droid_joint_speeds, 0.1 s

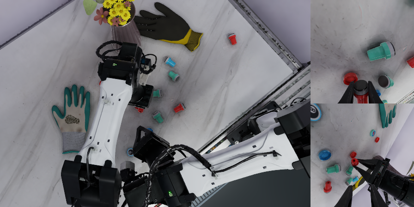R joints 77 103 73 -55 48 -28, 196 -2 129, 73 -12 -67, 67 26 69, 30. L joints -46 141 122 -75 13 7, 287 -56 41, -20 -11 -97, -78 -58 23, 24. Camera 151 -5 773, 14 -11 -98, -61 -79 0

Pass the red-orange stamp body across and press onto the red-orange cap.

[-0.08, -0.02, -0.08, 0.18, -0.03, -0.11, 0.70, 0.27, -0.14, -0.24, -0.24, 0.50, -1.34, 0.87]
